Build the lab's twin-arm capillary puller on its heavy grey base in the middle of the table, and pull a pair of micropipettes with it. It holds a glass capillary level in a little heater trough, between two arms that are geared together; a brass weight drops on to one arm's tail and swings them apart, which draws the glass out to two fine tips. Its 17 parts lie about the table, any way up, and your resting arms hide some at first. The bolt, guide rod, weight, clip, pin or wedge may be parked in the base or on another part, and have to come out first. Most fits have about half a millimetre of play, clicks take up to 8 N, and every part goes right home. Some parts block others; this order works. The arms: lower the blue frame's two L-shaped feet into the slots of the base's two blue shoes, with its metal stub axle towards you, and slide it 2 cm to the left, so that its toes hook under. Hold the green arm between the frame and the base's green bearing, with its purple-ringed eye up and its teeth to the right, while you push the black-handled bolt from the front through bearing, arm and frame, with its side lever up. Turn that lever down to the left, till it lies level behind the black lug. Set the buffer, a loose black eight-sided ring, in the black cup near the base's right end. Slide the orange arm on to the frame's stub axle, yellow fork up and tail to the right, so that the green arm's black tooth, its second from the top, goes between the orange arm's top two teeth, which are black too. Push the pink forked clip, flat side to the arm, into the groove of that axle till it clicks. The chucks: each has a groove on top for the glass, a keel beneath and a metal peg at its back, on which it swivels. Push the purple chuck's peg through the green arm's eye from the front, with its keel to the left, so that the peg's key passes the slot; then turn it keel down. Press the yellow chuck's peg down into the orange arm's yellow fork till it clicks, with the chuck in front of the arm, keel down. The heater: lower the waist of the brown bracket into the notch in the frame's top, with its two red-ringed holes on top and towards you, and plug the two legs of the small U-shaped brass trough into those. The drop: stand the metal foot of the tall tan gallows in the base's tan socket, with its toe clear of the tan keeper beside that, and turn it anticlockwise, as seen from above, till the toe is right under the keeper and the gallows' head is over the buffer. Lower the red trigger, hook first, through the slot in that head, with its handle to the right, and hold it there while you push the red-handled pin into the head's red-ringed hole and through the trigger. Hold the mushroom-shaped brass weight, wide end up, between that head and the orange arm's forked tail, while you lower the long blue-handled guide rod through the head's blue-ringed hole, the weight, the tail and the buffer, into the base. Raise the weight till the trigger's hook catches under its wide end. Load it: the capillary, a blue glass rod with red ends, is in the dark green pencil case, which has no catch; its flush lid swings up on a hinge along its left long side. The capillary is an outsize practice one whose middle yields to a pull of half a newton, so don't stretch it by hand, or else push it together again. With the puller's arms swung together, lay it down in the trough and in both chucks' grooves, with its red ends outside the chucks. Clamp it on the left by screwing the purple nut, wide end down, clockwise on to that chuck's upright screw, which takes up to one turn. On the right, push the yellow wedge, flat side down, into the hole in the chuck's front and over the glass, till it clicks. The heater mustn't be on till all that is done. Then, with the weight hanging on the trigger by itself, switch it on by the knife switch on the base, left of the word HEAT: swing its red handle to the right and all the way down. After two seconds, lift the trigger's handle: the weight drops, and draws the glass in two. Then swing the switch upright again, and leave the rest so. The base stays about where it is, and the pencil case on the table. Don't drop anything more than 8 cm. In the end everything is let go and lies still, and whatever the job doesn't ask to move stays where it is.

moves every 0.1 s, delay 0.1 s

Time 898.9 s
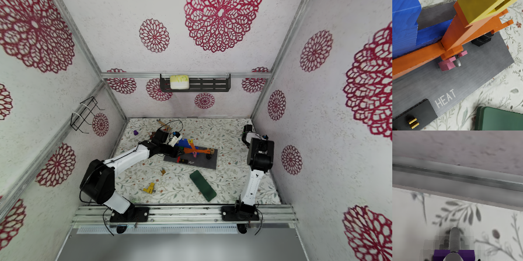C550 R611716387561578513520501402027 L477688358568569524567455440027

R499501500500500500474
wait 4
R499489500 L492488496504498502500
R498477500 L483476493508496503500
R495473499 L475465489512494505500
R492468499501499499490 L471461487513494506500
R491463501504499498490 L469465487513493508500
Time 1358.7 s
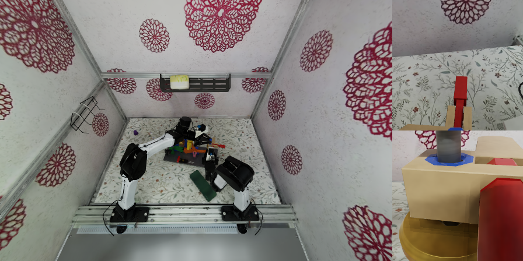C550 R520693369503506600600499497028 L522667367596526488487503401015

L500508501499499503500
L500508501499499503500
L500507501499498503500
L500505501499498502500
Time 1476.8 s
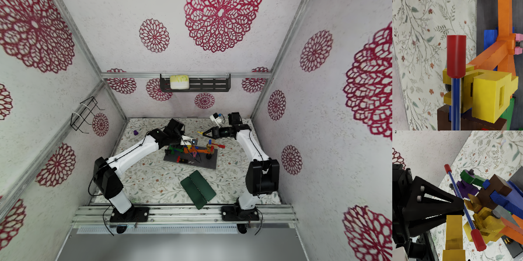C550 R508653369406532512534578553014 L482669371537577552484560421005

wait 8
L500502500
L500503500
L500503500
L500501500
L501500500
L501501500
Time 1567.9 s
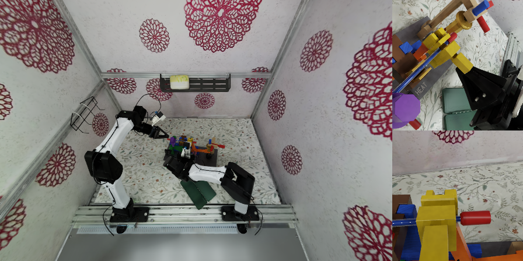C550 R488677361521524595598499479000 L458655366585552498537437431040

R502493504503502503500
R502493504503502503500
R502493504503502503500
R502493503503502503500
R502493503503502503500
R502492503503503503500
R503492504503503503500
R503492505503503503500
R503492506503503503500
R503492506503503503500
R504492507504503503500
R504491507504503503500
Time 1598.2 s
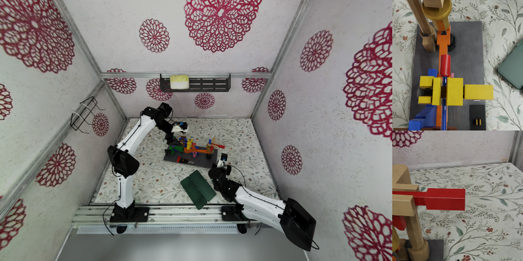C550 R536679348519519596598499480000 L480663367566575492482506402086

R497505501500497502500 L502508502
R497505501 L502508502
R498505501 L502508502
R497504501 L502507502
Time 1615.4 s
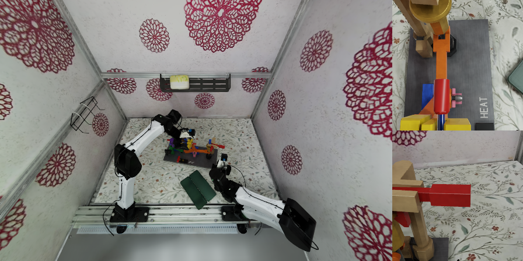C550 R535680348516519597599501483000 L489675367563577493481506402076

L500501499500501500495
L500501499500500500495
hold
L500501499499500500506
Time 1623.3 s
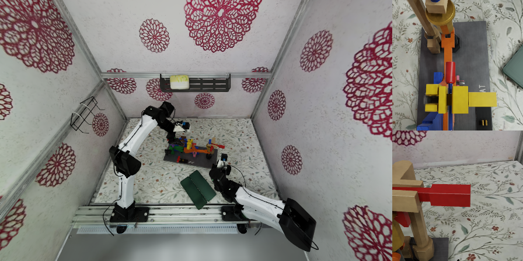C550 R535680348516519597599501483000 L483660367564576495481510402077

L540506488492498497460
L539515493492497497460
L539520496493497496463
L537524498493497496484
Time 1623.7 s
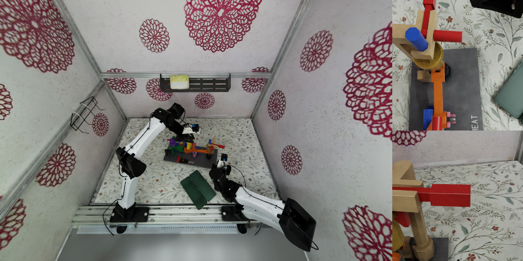C550 R535680348516519597599501483000 L496660361566574491479507403009

L535531499493497497500
L533531500495497496500
L528529501496498497500
L524525503497498497500
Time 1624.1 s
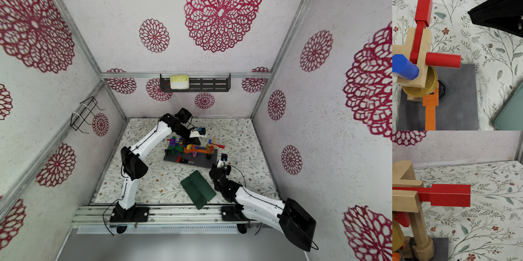C550 R535680348516519597599501483000 L506669359568573487480502402000

L521518504498498496500
L517518504497498497500
L514520503497498499500
L513518503497498499500
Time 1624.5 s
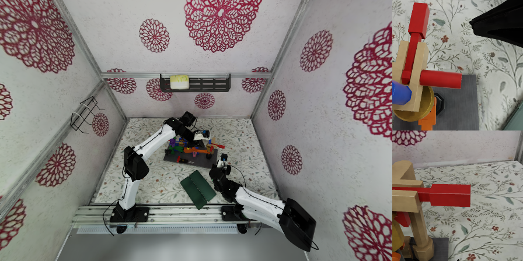C550 R535680348516519597599501483000 L511670359570570488481503402000

L513519502
L512520501497499501500
L512521501497499501500
L511521501497499501500
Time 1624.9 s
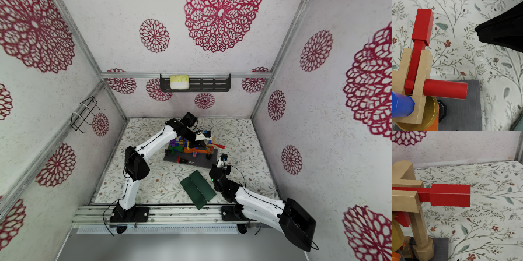C550 R535680348516519597599501483000 L513672359571570488481503402000

L509519502
L506517503
L504517503498498502500
L503517503498499502500
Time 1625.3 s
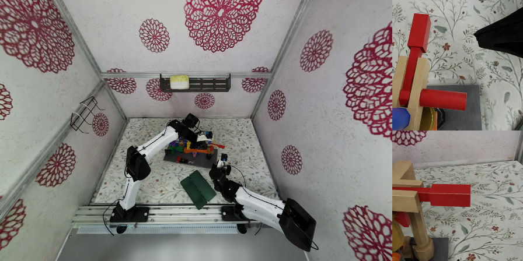C550 R535680348516519597599501483000 L515672358571569488481503402000

L503517503498499502500
L503517503498499502500
L503517503498499502500
L503516503498499502500
L502516503498499502500
L502514503
L501511502
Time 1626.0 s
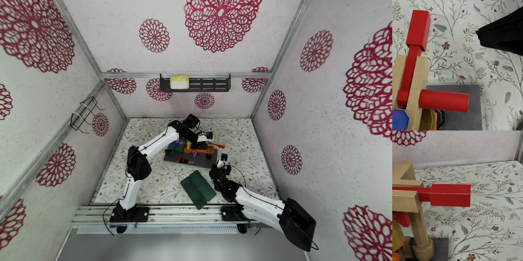C550 R535680348516519597599501483000 L516674359571570488481502402000

L501510502
L501509502
L501509502
L501509502
L501509502
L501510502
L501509502
L501509502
L500508501
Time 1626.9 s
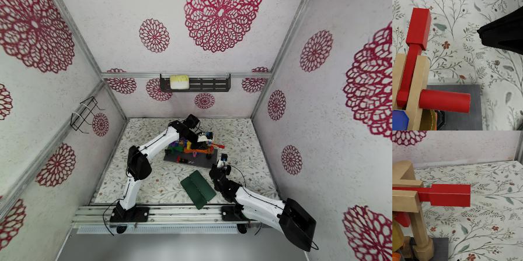C550 R535680348516519597599501483000 L516675359571570487481502402000

L500507501
L500507501
L500506501
L500506501
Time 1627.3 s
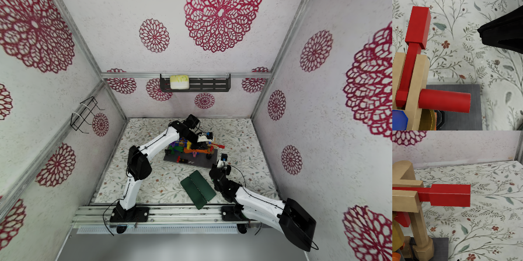C550 R535680348516519597599501483000 L516675359571570487481502402000

L500506501
L500506501
L500510502
L500513502
L500513503
L501509503
L501505503
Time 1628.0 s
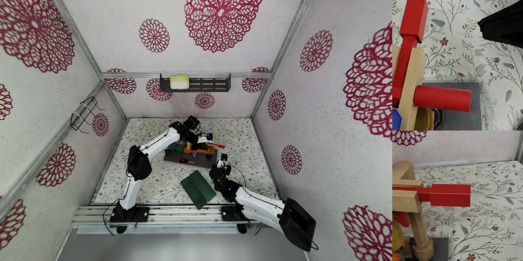C550 R535680348516519597599501483000 L516678359570570487481501402000

L501502502
L500500501
L500498501
L500496501
L500496501
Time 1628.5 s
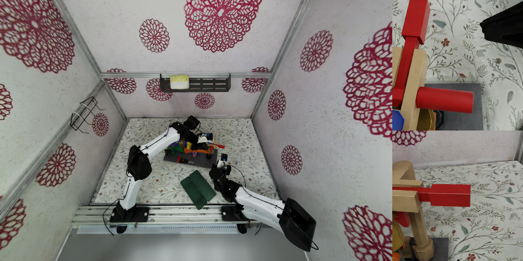C550 R535680348516519597599501483000 L516678359570570487481501402000

L500496501
hold
hold
hold
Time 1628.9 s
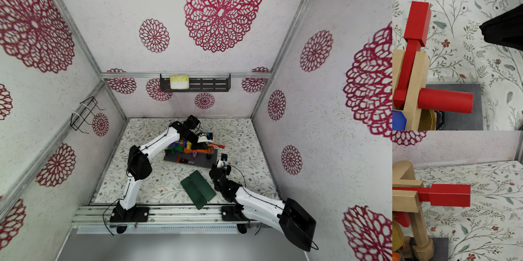C550 R535680348516519597599501483000 L516677359570570487481501402000

hold
L501500500
L502500500
L503501500
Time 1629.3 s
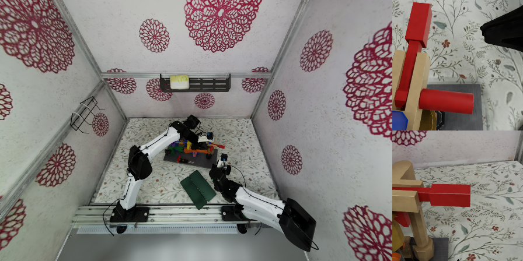C550 R535680348516519597599501483000 L516677359570570487481501402000

L503501500
L503501500
L503500500
L504500501
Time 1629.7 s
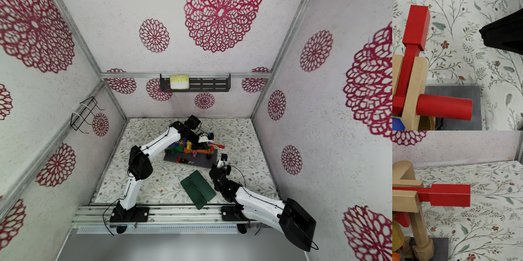C550 R535680348516519597599501483000 L517677359570570487481500402000

L504500500
L504500500
L503500500
L503500501
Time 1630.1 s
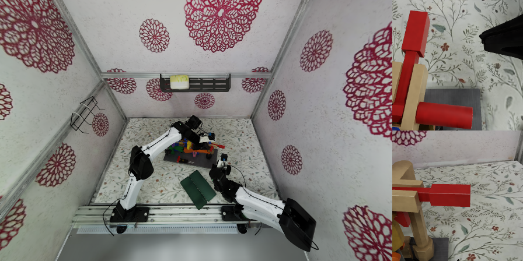C550 R535680348516519597599501483000 L519677358570570487481501402000

L503500501
L503501501
L504501500
L504501500
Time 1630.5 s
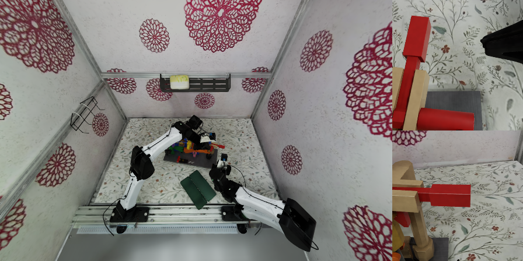C550 R535680348516519597599501483000 L520676358570570487481501402000

L505501499
L504502499
L503502500
L502502500
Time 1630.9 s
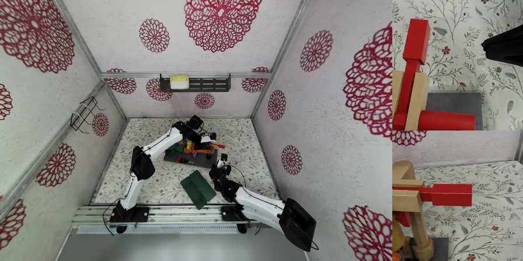C550 R535680348516519597599501483000 L520676358570570487482501402000

L502502500
L501502500
L501502500
L501502500
L501502500
L501502500
L502502500
L501502500
L501502500
L501502500
L501502500
L501502500
L501502500
L501502500
L501502500
L501502500
L501502500
L501502500
L501502500
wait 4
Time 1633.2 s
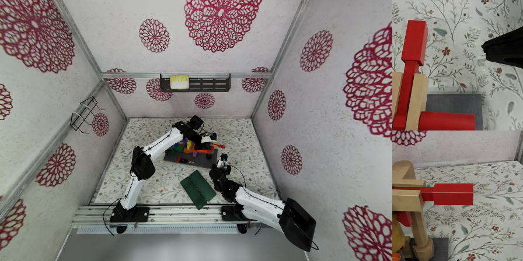C550 R535680348516519597599501483000 L521676358570570488482501402000

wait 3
L500501500
L501500499
L502500499
L503500499
L503499499
L502499500
hold
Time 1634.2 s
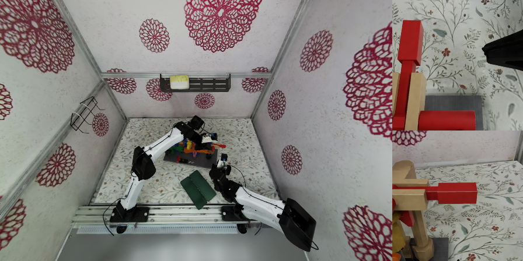C550 R535680348516519597599501483000 L522677358570570487481501402000

hold
hold
hold
hold
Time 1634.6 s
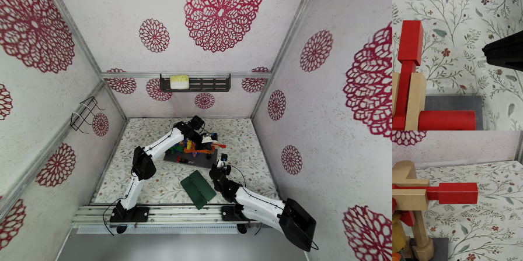C550 R535680348516519597599501483000 L522677358570570487481501402000

L490493502
L481486505
L474478505
L471468504
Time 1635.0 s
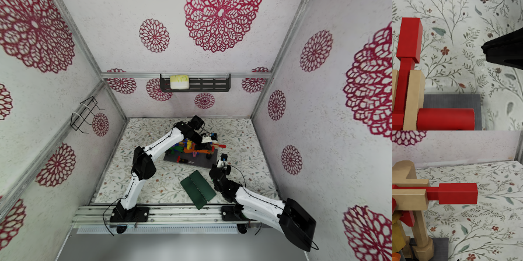C550 R535680348516519597599501483000 L521677358569571487482500402000

L467460498501496497500
L464457490500492495500
L460458479499487494500
L461451480501483491500
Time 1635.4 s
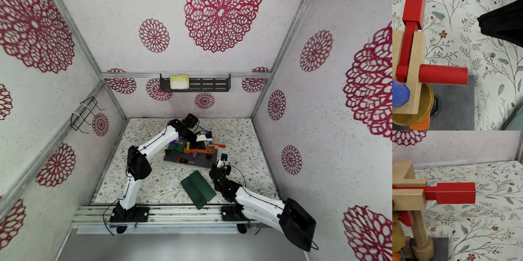C550 R535680348516519597599501483000 L511674357567573487487495401000

L470452487503484490500
L470456491503481490514
L468464491502479491507
L471474492501482493500
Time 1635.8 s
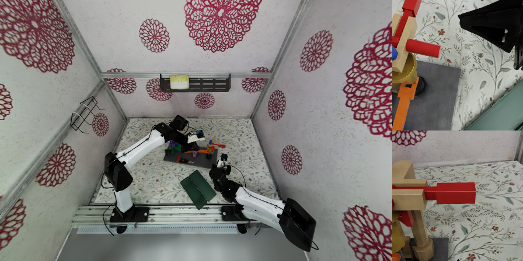C550 R535680348516519597599501483000 L501665350572570497502494400007

L470472493501480492500
L469471494502478491505
L463478490500475492512
L462477490500473491511
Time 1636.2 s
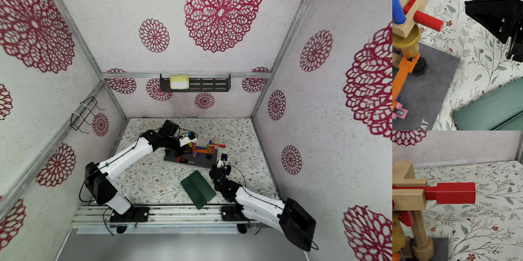C550 R535680348517519597599501483000 L490663344572568510524489404013

L465481493501472491511
L467486495500472491507
L469494497500471491509
L471498498500472491505
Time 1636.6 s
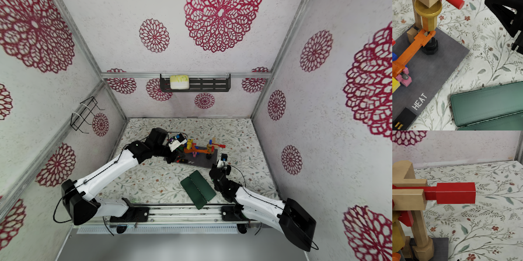C550 R535680348517519597599501483000 L481662340571566525545486412024

L472502499500471491500
L475503501501472491500
L477507504501471491500
L477511506501471491500
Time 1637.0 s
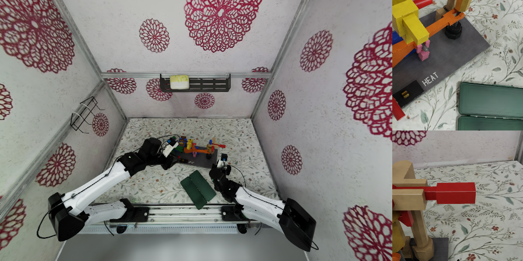C550 R535680348517519597599501483000 L472668337564566540566480427028

L479516509501470491500
L480519511502470490500
L483522513502470490500
L485521515503471490500
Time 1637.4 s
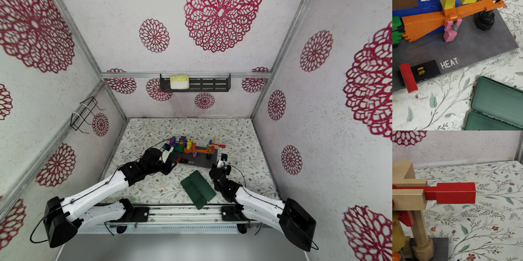C550 R535680348517519597599501483000 L467679336553567551582476447028

L489510515505477490500
L491506516505480490500
L493506515505483491500
L494508513504485493500
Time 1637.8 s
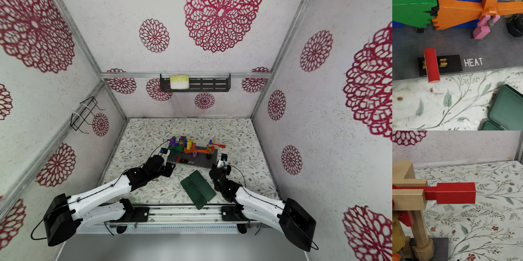C550 R535680348517519597599501483000 L463689338543566561590471467028

L495507510504487494500
L496502509505489494500
L496499509505491494500
L496499508505492495500
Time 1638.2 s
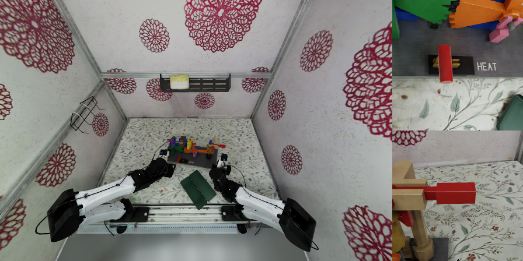C550 R535680348517519597599501483000 L463694339539566564592470475028

L495499508504493496500
L495501506504493496500
L495501506504494496500
L495501505504494497500
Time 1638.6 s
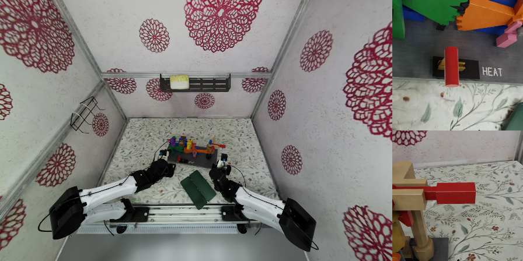C550 R535680348517519597599501483000 L463696340536565567593468481028

L496497505504496497500
L497494505504497497500
L497493504504497497500
L496494503504497498500
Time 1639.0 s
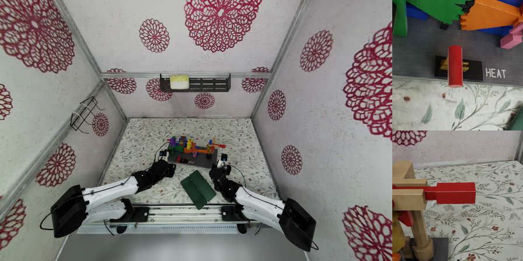C550 R535680348517519597599501483000 L463697340536565567593468482028

L496494503504498498500
L496494503504498498500
L496494503503498498500
L495495503503498498500
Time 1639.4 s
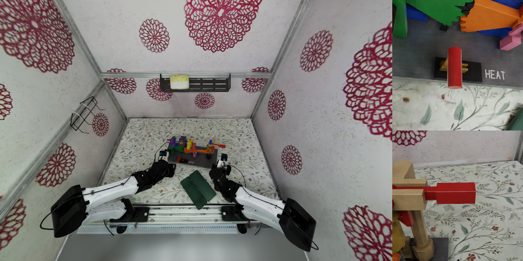C550 R535680348517519597599501483000 L463697341535564568593467482028

L495495503503498498500
L496495502503498498500
L496495502503499499500
L496495502503499499500
L495495503503498499500
L496495502503499499500
L496495502503498498500
L496494502503499499500
L495495503503499499500
L495495503503498499500
L496495502503499498500
L496495502503499498500
L496495502503499499500
L496495502503499499500
L496494502503499498500
L496495502503499498500
L496495502503499498500
L496494502503499499500
L496494502504499499500
L496494502504499499500
L495494503504499499500
L495494503503498499500
L495494503503498499500
L496494502504499499500
L495494503504499499500
L495494503504498499500
L495494503503498499500
L496494503503499498500
L495494503503499498500
L496494502503499499500
L496494502503499498500
L496494502503499499500
L496494502503499498500
L496494502503499498500
L496494502503499498500
L496494502503499498500
L496494502503499499500
L496494502503499498500
L497493503503499498500
L497495503503499499500
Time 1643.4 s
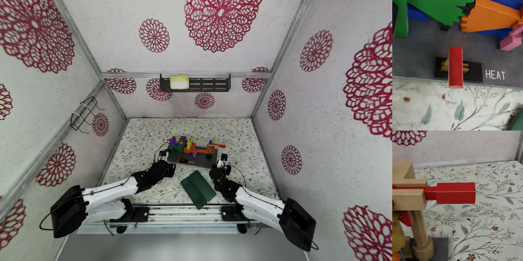C550 R535680348517519597599501483000 L463697340536564568593467483028

L497495503503499499500
L497495503
L497495502
L497495503
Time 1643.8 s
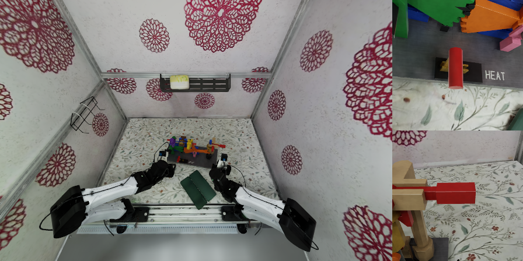C550 R535680348517519597599501483000 L462697341536564568593466483028

L497495503
L497495502
L497495502
L497495502
L497495503
L497495503
L497495503
L497496503
L497496503
L497496502
L497496502
L497497502
L497497502
L497497502
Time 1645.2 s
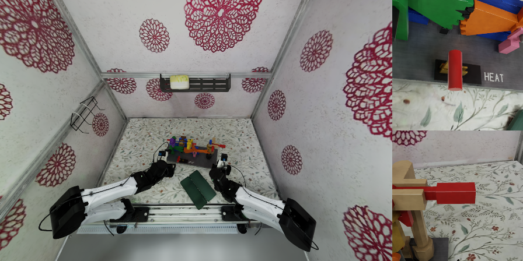C550 R535680348517519597599501483000 L462696341536563569592466483028

L497497502
L498497502
L498497502
L497497503
L498497502
L498497502
L498497502
L498497502
L498497502
L498497502
L498497502
L498497502
L498498502
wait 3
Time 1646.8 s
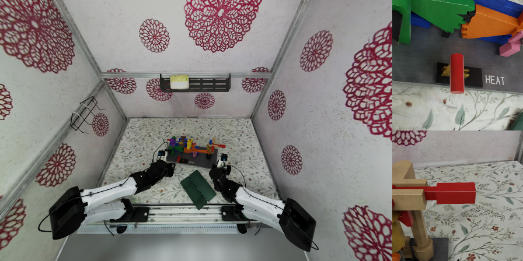C550 R535680348517519597599501483000 L462696341536562570593466483028

hold
R502501507 L504506507
R504503515 L508512514
R504503521 L512518519
R501502522 L514519520
R496499516501496501500 L514509515
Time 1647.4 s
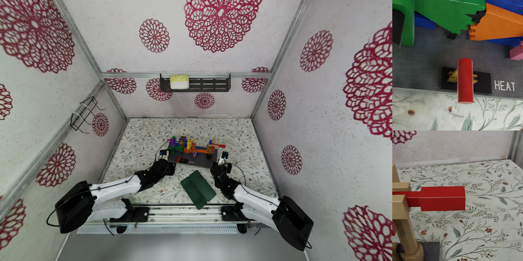C550 R538682352521521596598499479000 L462701345533563570594469485028

R495496515502496502500 L515503514501502497500
R495496516502496502500 L516500514502503496500
R496496514502497502500 L515500512501502496500
R495494512503496502500 L514500510501503497500
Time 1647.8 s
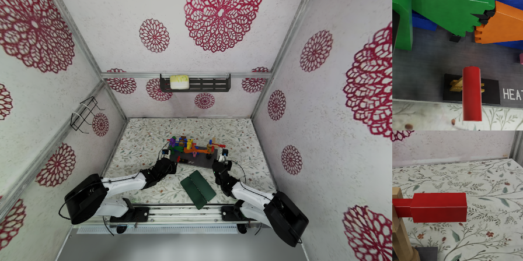C550 R540684357521522595598498479000 L463705349532563570594469485028

R493492511504496502500 L514498509501503497500
R495492512503497502500 L514498510500502497500
R495494512503497502500 L513500510500502497500
R495493513503497502500 L513501509500502497500
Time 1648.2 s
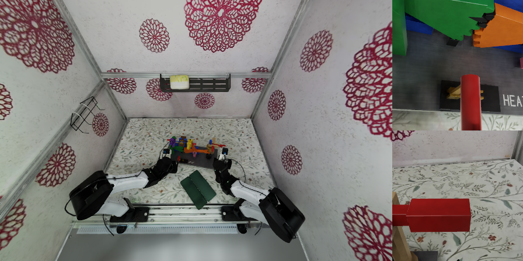C550 R540685359520522596598498480000 L466706350534563570593468483028

R495492513503497502500 L511503511
R495491513503497502500 L507503511
R495491513503497503500 L503502511
R494491511503497502500 L501501508
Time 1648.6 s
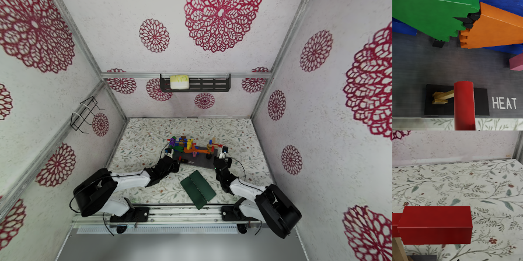C550 R540685362519522596598498481000 L468706352537562570592465481028

R494492508503498502500 L501501505
R494491506503498502500 L501501505
R494491505503498502500 L501501505
R495491505503498502500 L501501505
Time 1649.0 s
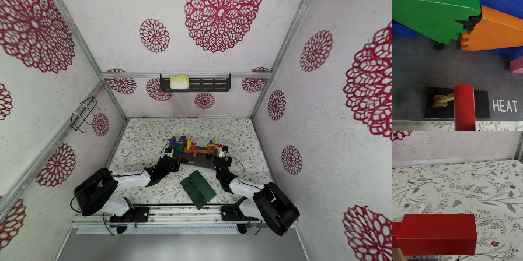C550 R540685363519522596598499481000 L468706352537561570592465482028

R495492504503498502500 L501501505
R495492504503498502500 L500501504
R495492504503498502500 L500501502
R495493504502498501500
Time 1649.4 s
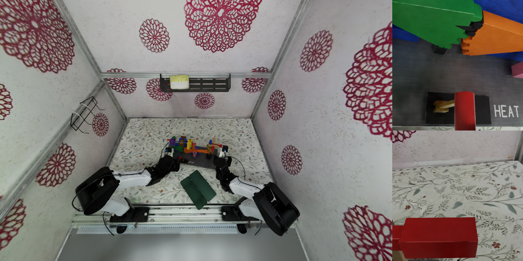C550 R540685363519521596598499481000 L468706353536561571592466483028

R495493504502498501500
R495494504
R495494504502498501500
R496494504502498501500
R495493504502498502500
R495493504502498502500
R496493504502498502500
R496493504502499502500
R496493504502499502500
R496493503502499502500
R496494503
R496494503
R496494503
R496494503
R496494503
R496494503
R497494503
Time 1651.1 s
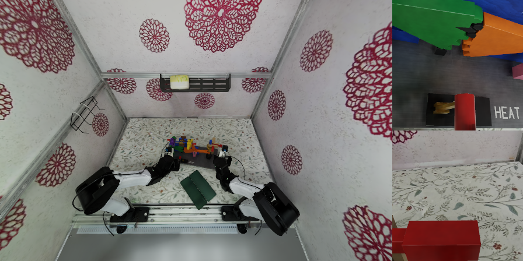C550 R540684363518521596598499482000 L468706354536561571592466483028

R497496502
R498498501
R498499501
R498499501
R498499501 L500501499499500501495
R498499501 L500501499499500501495
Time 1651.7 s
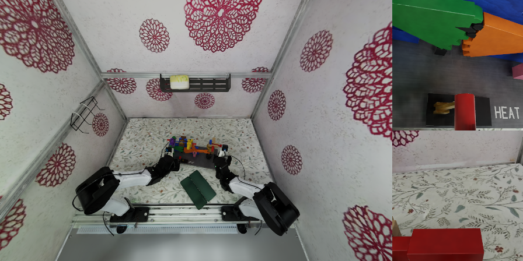C550 R539683364518520596598500482000 L468706354536561570592466483027

R498499501 L500502499499500501495
R498499501 L498502499500500501495
R498499501 L498502499500499501495
R499499501 L497503499500499501495
